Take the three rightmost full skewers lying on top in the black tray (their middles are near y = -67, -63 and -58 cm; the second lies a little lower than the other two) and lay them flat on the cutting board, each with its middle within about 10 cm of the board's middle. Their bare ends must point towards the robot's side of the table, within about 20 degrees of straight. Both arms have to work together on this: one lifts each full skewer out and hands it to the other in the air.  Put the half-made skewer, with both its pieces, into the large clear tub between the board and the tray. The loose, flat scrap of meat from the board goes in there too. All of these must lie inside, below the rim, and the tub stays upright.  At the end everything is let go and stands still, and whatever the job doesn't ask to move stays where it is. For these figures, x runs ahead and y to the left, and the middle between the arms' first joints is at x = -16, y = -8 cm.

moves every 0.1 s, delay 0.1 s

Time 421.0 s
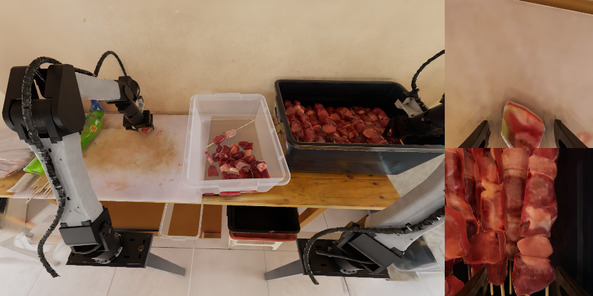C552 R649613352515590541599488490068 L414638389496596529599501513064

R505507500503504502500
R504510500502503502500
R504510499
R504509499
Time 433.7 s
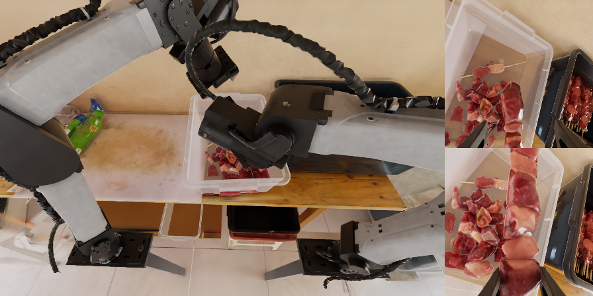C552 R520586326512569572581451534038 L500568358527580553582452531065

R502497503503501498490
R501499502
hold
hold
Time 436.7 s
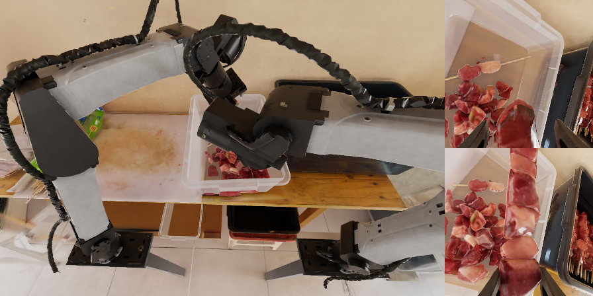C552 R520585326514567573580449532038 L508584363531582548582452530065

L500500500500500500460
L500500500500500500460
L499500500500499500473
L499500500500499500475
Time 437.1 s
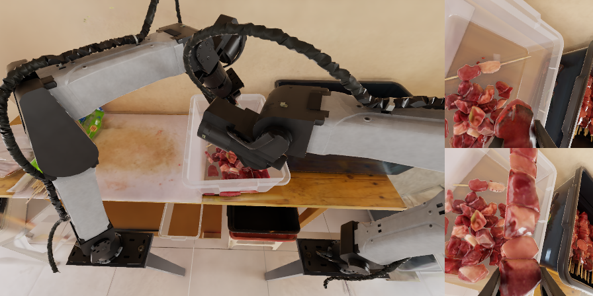C552 R520585326513567573580449532038 L508584363531582548582452530026

L499500500500500500475
L499500500500500500476
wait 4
R504500499500501499536 L501498500
R508501497499502498536 L502497501501501500490
R509496490498503496531 L499502505501504501490
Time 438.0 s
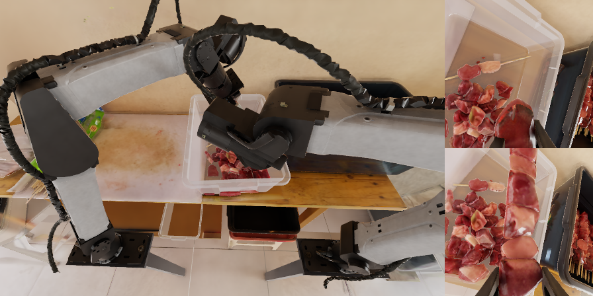C552 R520585326514567573580449531070 L508585363531582547583452530025

R509491484497503495500 L495507510500506502490
R493477477496497499500 L478511515498508505490
R479468475496492503500 L465512519497511508490
R508478489493493506500 L445507515496513511490
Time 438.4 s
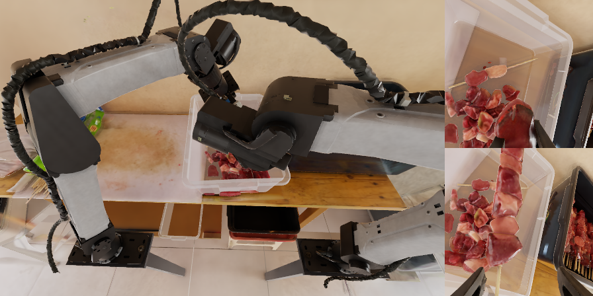C552 R518579322512567573581450533072 L503588367529584545586456527025

R543494503489496506500 L432503508495516513490
R573509515486497505500 L425499501494518514490
R577510518486496508500 L422492496494519514490
R567511518487493510500 L423483495496520513490
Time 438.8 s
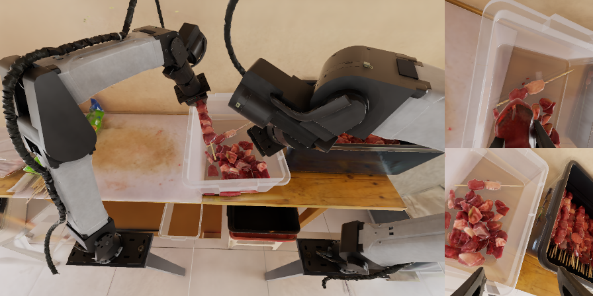C552 R533574325507572569585460533072 L479595375519591537593472522025

R559514520488490511500 L424479494497521512490
R556515522488490511500 L425478496498521512490
R555514522490489512500 L425477500499521513490
R554512523491490513500 L427480507501520512490
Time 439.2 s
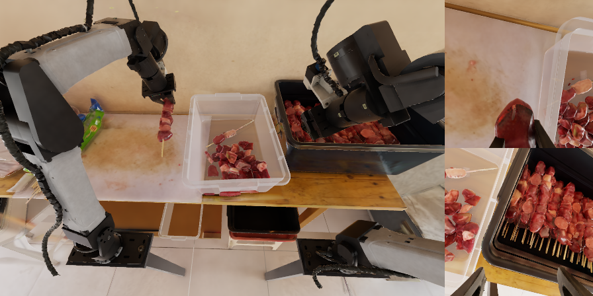C552 R562576332505579561592473527072 L451595377510595528599487510025

R555512524492491513500 L429487511501519512490
R555511527492491514500 L431504514500516511490
R556505530495492515500 L433518516500513509490
R560505531498493514500 L436530515500510506490
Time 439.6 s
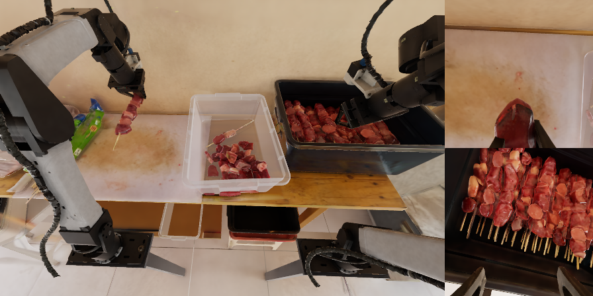C552 R589581340502586551597485521072 L426593382503596529600497498025

R562509532499494512500 L438537515502507504490
R560519529500494510490 L443546513501505502490
R558527525501494508490 L448551513501504500490
R548531518502494507486 L458547512501504499490
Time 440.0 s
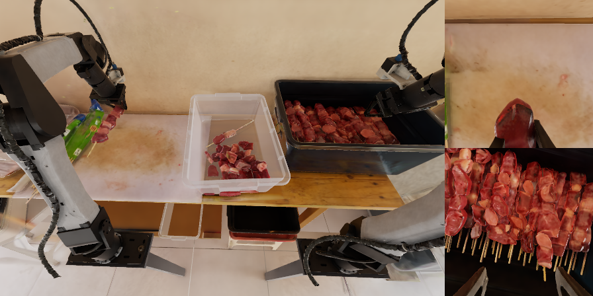C552 R615586349497588547598495517066 L403608384499597525600502496025

R541530516503494506492 L464542511501503498490
R527521513504494505493 L477528510502503498490
R517514511504495505500 L485518509502502498490
R506505508504495504500 L495506507502502498490
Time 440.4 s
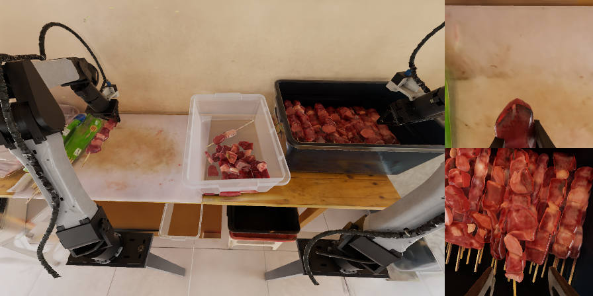C552 R631597352494590544598499518053 L389623385499597522600502497025

R499500507504496504500 L502500505502502498490
R495499505504496505500 L504497504
R494499504504497505500 L504496503
R494499504504497505500 L504496502
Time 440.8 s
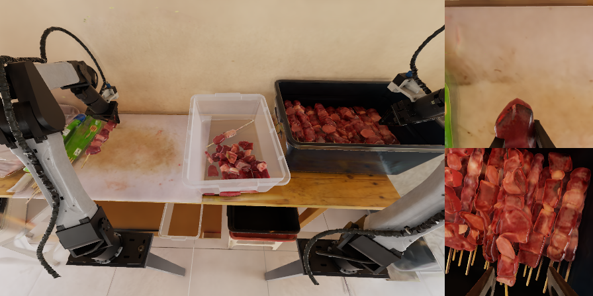C552 R632597353494589544598498519053 L389624386499597523600502495025

R494500504504497505500 L505496502
R495500503503497505500 L504496501
R496501502502498504500 L503496501
R497502501 L502497501
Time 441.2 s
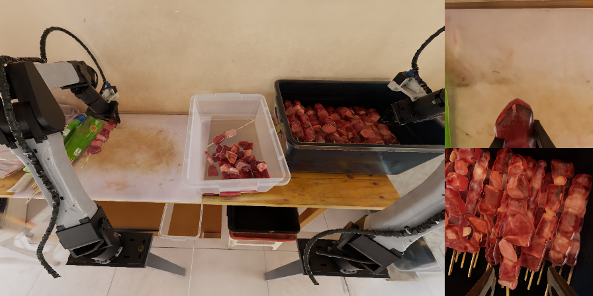C552 R631597354490588547598500521053 L389624386501597524600500495025

R498500500 L501497501
L501497501
L500497501
L500497501
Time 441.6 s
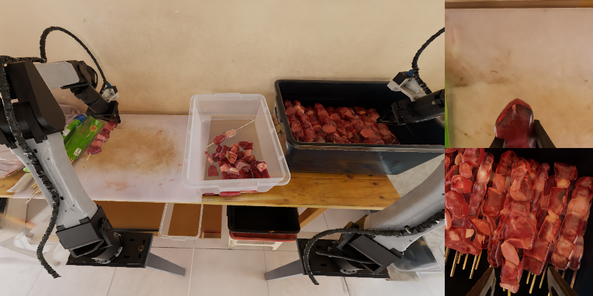C552 R631597354488587548598501522053 L389624386502597524600500495025

hold
hold
hold
hold
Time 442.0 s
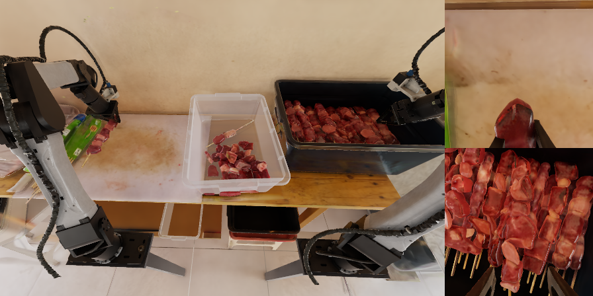C552 R630597354488587547598502522053 L389624386502597524600500495025

hold
R505509495496505497500 L498504504502500501490
R509517490492510495500 L498509507503500501490
R506529486490511495500 L497517507503500501490
R500537484489511496500 L498526504
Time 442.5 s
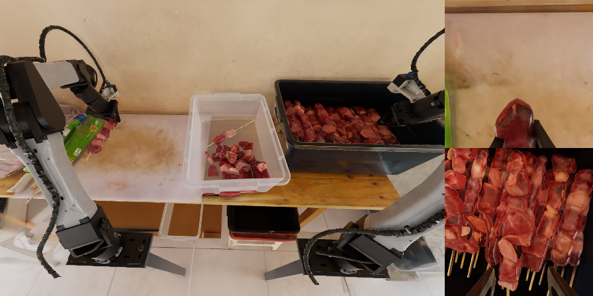C552 R632601352492590543599501516053 L389624388501596526600501495025

R499534487492508497500 L500535499
R499526493496505496500 L501538498498500500490
R499519497499503496500 L501536497
R497519496499502497500 L501531497498500500490
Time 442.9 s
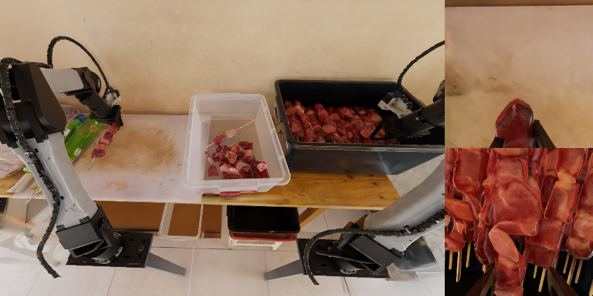C552 R631612348493593535599503511053 L389631387501597526600500495025

R497512498 L500522497
R498505500 L500516498
R499499501 L499512498
R498499500 L500512497
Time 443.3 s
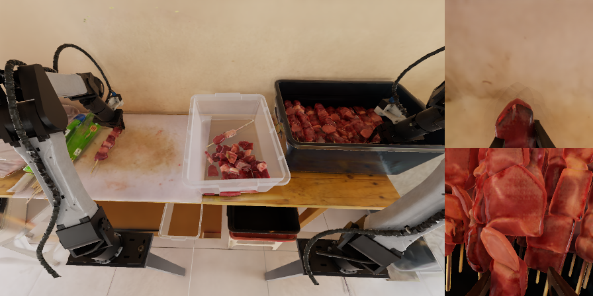C552 R631616347494594535600502510053 L389634388501597526600500495025

R497499499 L500512496
R497499499 L501512496
R498497499 L500511496
R499498500 L500508497
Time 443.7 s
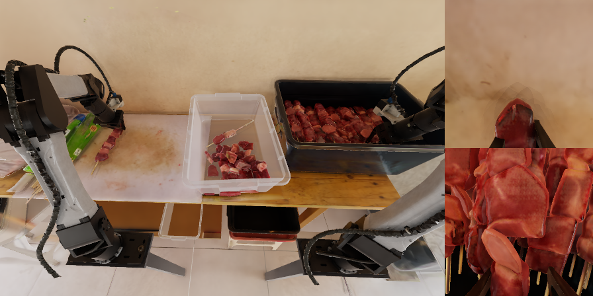C552 R631616347495594535600501509053 L389636387501597525600500495025

L499503499
hold
hold
hold
R498501497499500501460 L500502497498500500517
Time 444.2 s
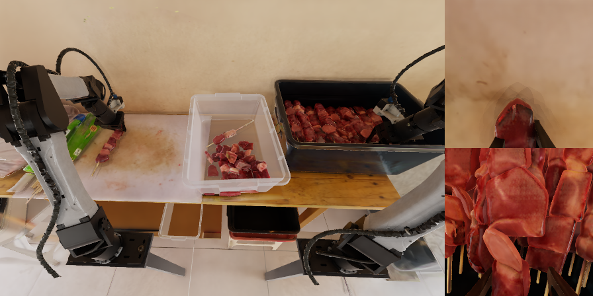C552 R631616347496594535600501509053 L389637387501597524600500495025

R496502495498500502460 L502502494497500499517
R493494492496500504465 L503495491496499498515
R492487490495500504475 L504487488494498497500
R491467495498501504475 L510467492497496497500
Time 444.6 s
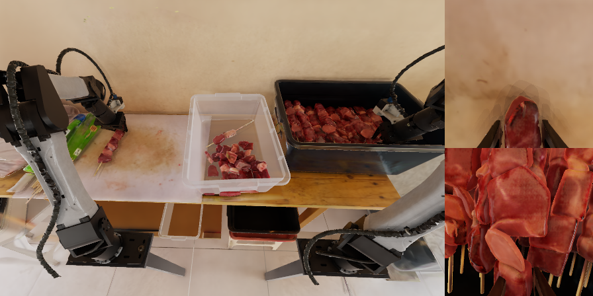C552 R630615346495594534600502508025 L390637385502598522600500495040

R491450501502502503475 L514447499501494496500
R481433507509503500490 L530433497505490495500
R470423509514504498490 L548423491508489493500
R454429503515503497490 L564423482508488491500
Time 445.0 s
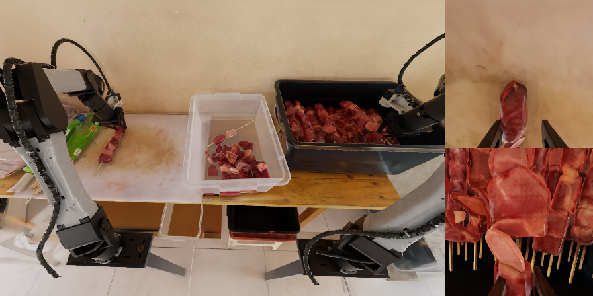C552 R627604346495594534600503507025 L393628384502598521600497501040

R448439499514503495490 L572432475507487488500
R440459493511502493490 L572444471504486487500
R435479487506502491490 L570450470503485487500
R435492484504502489490 L569449471503485487500
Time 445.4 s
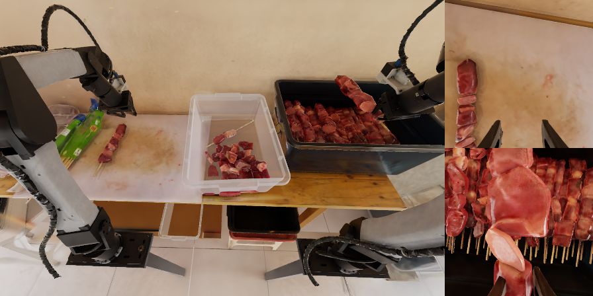C552 R607585345501588547599494509025 L415609379507595530599490509040

R439495486505503487490 L568447471504484487500
R442495488507504486490 L567447473505484487500
R442493490509505486490 L566449473505483488500
R441492492510504486490 L566451476506483488505
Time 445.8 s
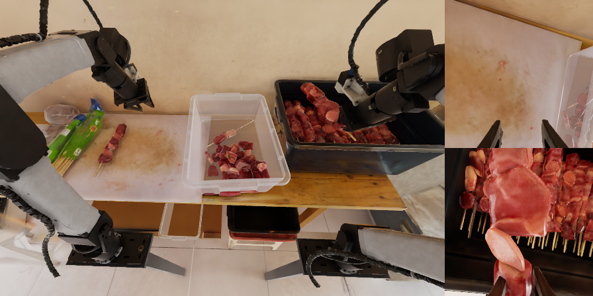C552 R580586337507588547597482518025 L438595372514592535596478518040

R441493492510504486490 L565450479507483489505
R441494491509504486490 L566449483508483489512
R440495491509504486490 L566449484509483489510
R438493494509502487490 L567454485508484489515
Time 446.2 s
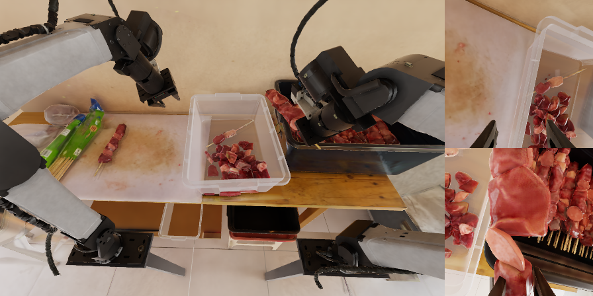C552 R551588329514584552589466530025 L466582365520588543591467526054

R434487496511501488490 L567460486507485490510
R440485499512501490490 L561470490505488491512
R446486500511501492490 L554478492503490493507
R464488503510502494490 L537483494502491495507
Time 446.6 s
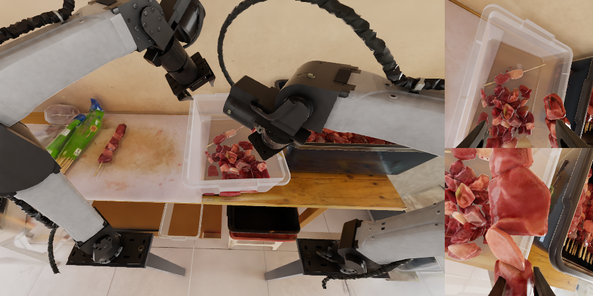C552 R529588325518581556582457537025 L488573360526583550586457528068

R475489505509502495490 L525483496503493496500
R489489508508503496490 L510487497502494498500
R496489509507503497490 L500489499502496499500
R501490510507503498490 L497491500502497500500
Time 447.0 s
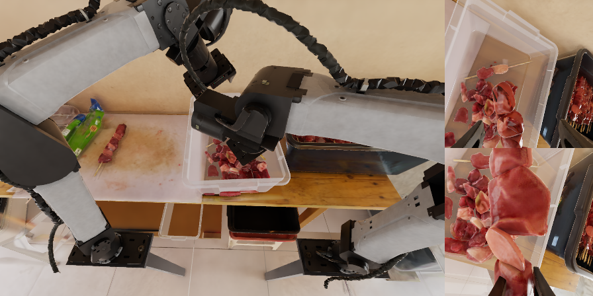C552 R520587324520579558580453536025 L498570359527581552582453531073

R501490510507503498490 L496493500
R500490510507502498490 L497493499
R500490510506502498490 L497493499
R500492509506502498490 L498493499
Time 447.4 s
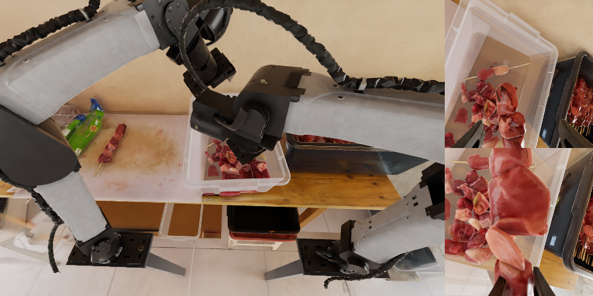C552 R520586324521578559581452535025 L498570359526581553582453532073

R500495506504501499490 L499493499
R501498504 L500494499
R501499502 L500497499
L500498499
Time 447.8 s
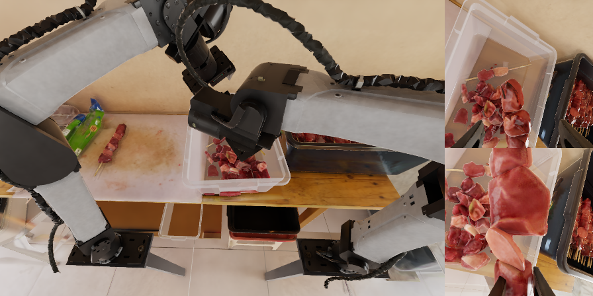C552 R520585326522575562580450532025 L497569359525580554582453532073

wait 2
L505503502499500497500
L510508505499501494500
L511520508498501494500
L511531510496501495500
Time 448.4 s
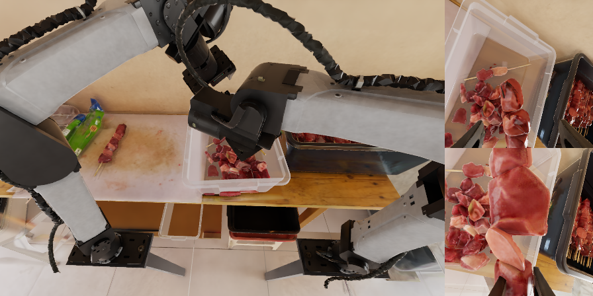C552 R520585326523575562580449532025 L498569359526580553581452532073

L510532509496501496500
L511527510498500496500
L510525510498500497500
L509526509
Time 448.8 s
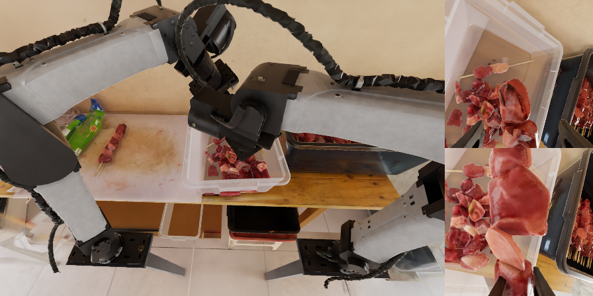C552 R520585326522575563580449532025 L500578360528582551581452533073

L507521508
L505517506
L504512505
L503511505
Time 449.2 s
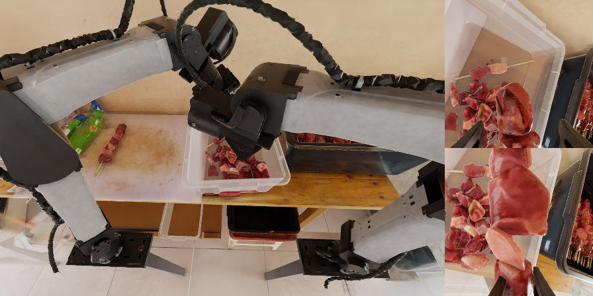C552 R520585326522575563580449532025 L502580361528581551581451533073

L502512504
L502512504
L501512503
L501508502
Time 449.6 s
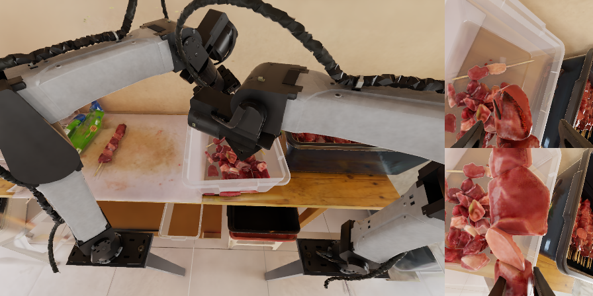C552 R520585326522575563580449532025 L502582362529581550580451533073

L500503501
hold
hold
hold
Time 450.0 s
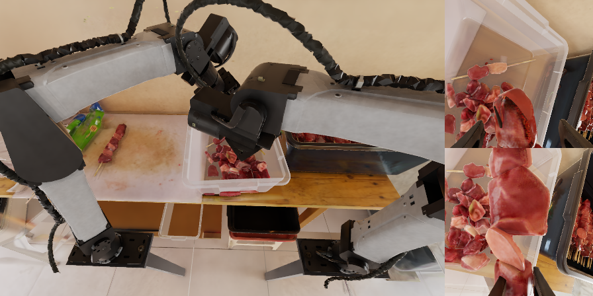C552 R520585326522575562580450532025 L502584362529582549580451534073

hold
L499499500500500501460
L499499500500500501460
L499499500500500501460
L500499500500500501463
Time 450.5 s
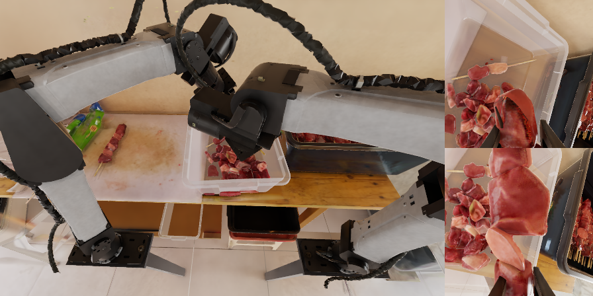C552 R520585326522575562580450532025 L502584362529582549580451534036

L500499500500500501465
L500499500500500501465
L500499500500500501465
hold
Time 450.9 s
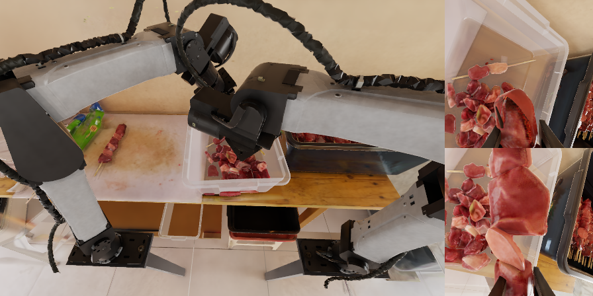C552 R520585326522575562581450532025 L502584362529582549580451535035

hold
hold
hold
R505501498499501498536 L501499500501501500490
R509501496498502496536 L502498500
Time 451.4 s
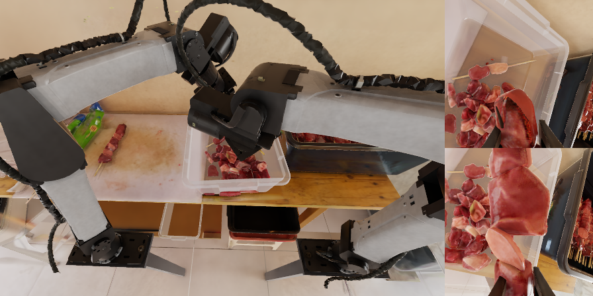C552 R520585326522575562581450531027 L502584363529583549580452535034

R509495489498503495530 L500502504501503500490
R507488482497503495500 L498505508500505500490
R493474480499500502500 L485510512498508504490
R479465480500497508500 L473516515495510507490
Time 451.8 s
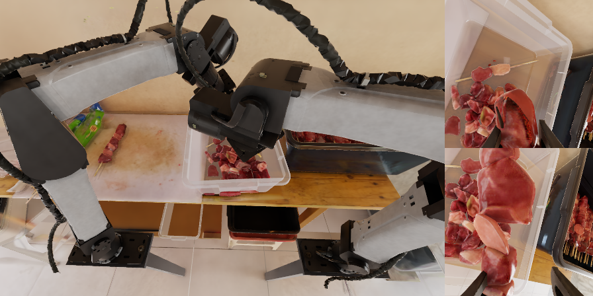C552 R521582324523575562580449532059 L501585363527584548583454532034

R510478496498500510500 L455514514493513510490
R546495511495505509500 L442509509491516513490
R575509522493508509500 L436501504491518514490
R578508526493507512500 L434496502491520514490
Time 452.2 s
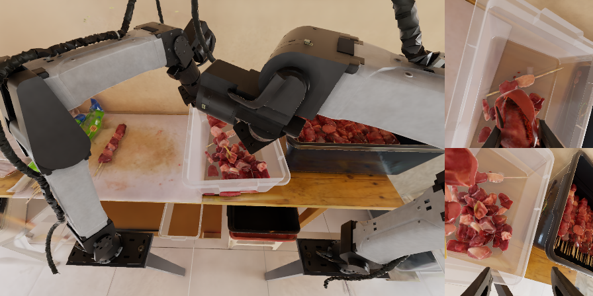C552 R527574324517577561585457530059 L485590370519590540590468529034

R568507527495504515500 L434497501491521514490
R562510530495502515500 L433500500490521515490
R560512532496502514500 L433504503490521515490
R560511533497501515500 L434506505491521515490
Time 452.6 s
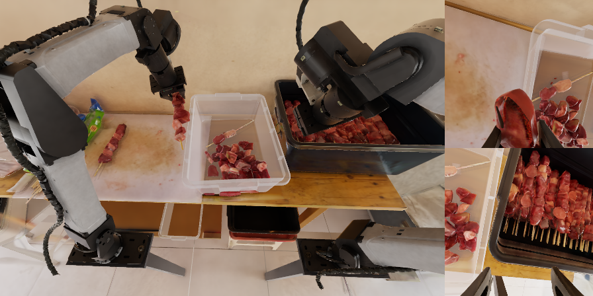C552 R559575331517581556594470515059 L461589375509594532597485517034

R560510534498502515500 L439511511493519513490
R562509535499502516500 L443515516496517511490
R563509538500503516500 L444524515498513507490
R564508541501503516500 L442530513500509504490
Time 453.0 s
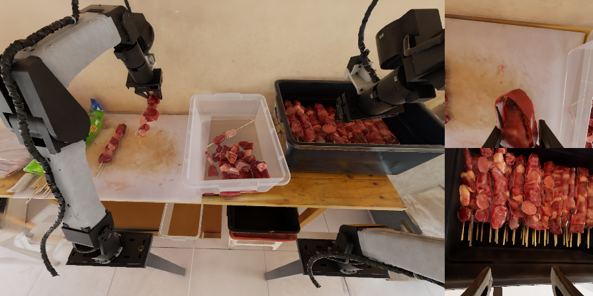C552 R590580340516586548599483498059 L438594381500597524600499502034

R567506545504503514500 L443538511501506502490
R570507547506502513500 L447542511502504500490
R570518543506501510500 L454542512503503499490
R569528539505499507500 L459544512502503498490
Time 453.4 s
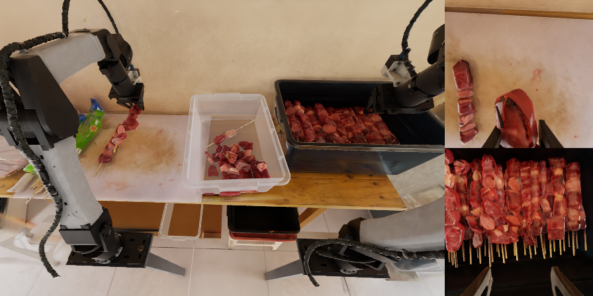C552 R617584350512588546599494486059 L417608382496598520600503502034

R556535529504498505500 L466543510501502497490
R548536525504497505500 L472540507500502497490
R532528520504497504500 L482530503500501497490
R523521517504498504500 L489520502501501497490
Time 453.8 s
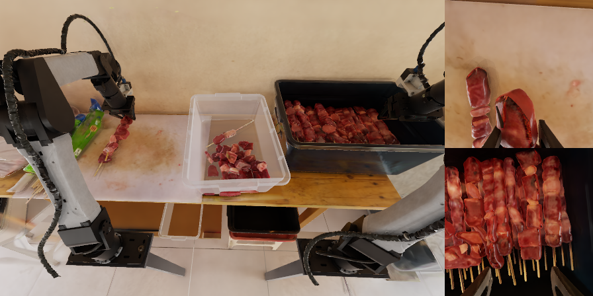C552 R635597354509590544599497484059 L405621384496598518600504502034

R511509515505498503500 L497511502502501496490
R505502513505498503500 L501506501501501496490
R502499512505498503500 L503505499500501496490
R501500510504498503500 L504505498500500496490
